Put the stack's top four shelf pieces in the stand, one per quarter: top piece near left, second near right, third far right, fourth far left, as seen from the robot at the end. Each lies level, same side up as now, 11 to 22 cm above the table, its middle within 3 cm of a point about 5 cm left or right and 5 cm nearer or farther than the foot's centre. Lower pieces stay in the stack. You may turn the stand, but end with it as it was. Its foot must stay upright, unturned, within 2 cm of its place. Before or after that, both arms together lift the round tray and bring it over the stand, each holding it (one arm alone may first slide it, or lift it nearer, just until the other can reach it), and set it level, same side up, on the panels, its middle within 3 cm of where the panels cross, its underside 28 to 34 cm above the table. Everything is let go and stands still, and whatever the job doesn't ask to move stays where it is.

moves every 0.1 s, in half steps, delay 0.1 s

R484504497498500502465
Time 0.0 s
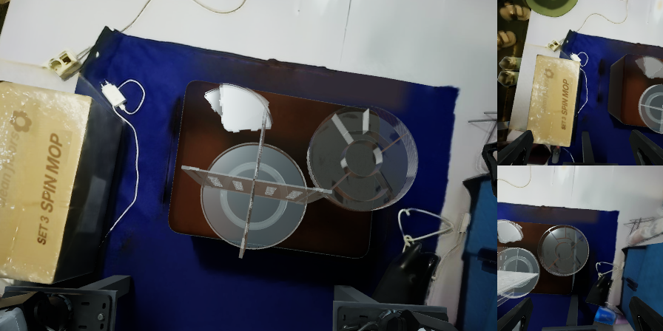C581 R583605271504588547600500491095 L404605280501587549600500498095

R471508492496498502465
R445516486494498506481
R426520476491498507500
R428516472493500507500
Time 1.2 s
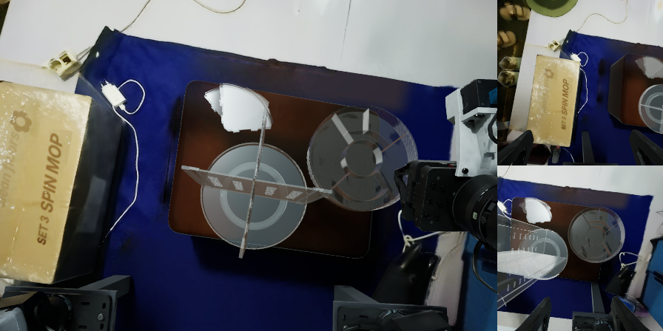C581 R553613264492592538600508500059 L404605280501587549600500498095

R454518478492508505500
R446522478490506505500
R426526474490502505500
R445520484492504503500
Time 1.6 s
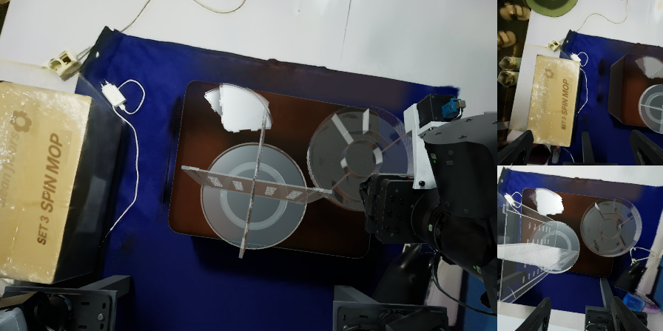C581 R542616261488593534599512501059 L404605280501587549600500498095

R447520486492506503500
R443520487492508505500
R425524480490504505500
R445520486492504503500
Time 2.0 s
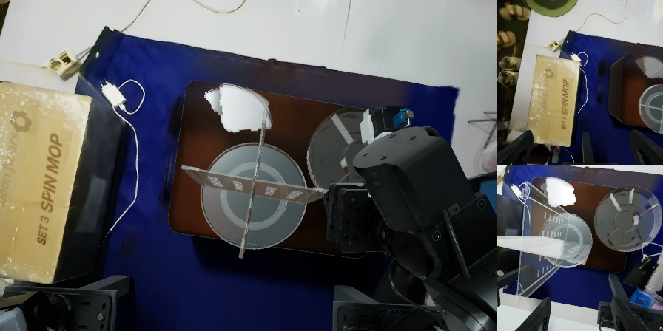C581 R532619258485594529599515502059 L404605280501587549600500498095

R445520488492504505500
R439520485492504505500
R424524478489502507500
R441520483492502505500
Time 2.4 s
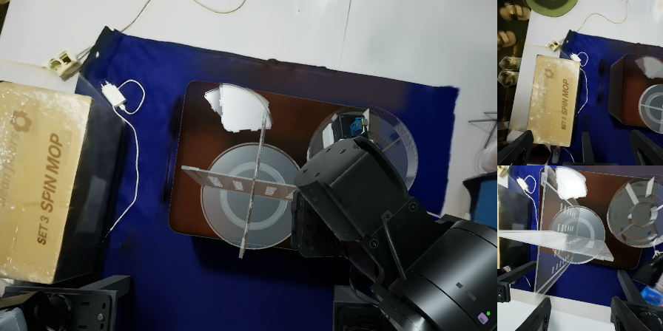C581 R522622255483595525598517502059 L404605280501587549600500498095

R441518485491502507500
R433516483491502509500
R418522475489498509500
R420534478489500509500
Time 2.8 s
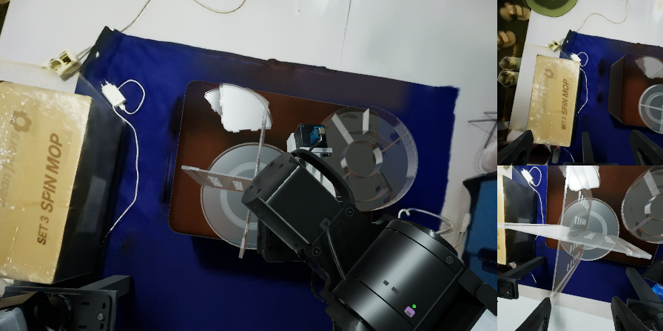C581 R512625253481596521598519502059 L404605280501587549600500498095

R427540482491500509500
R451556488495502508500
R471574492496502506500
R484576495
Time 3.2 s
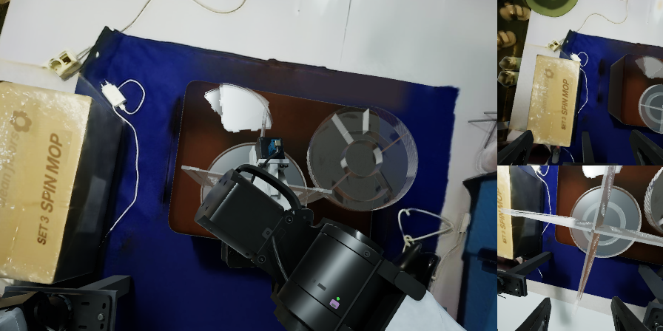C581 R502633250477596517597522502059 L404605280501587549600500498095

R486562499
R484524501502500506464
R486498501504498506464
R494486500504494504482
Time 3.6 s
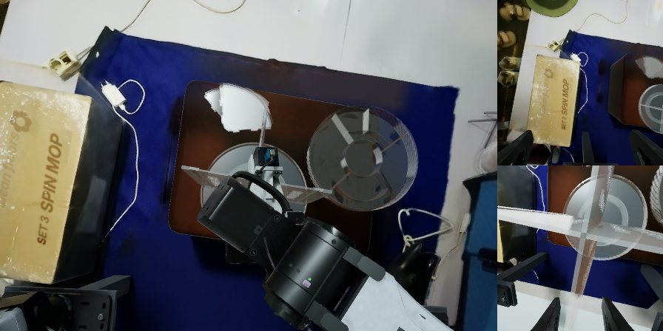C581 R501644250478596516598522501033 L404605280501587549600500498095

R502488496504488500500
R510488495506480498500
R519488493506474496500
R529488494509466493500
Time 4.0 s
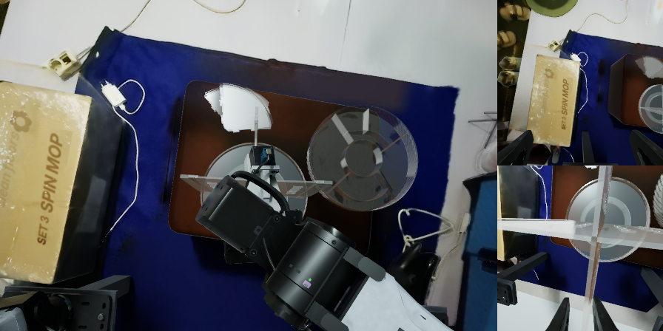C581 R501643250477596517597522505024 L404605280501587549600500498095

R537492493509460489500
R544494496511452485500 L512510505500506502500
R550496496511448483500 L523520510500514502500
R552496498511446483500 L543536519500526504500
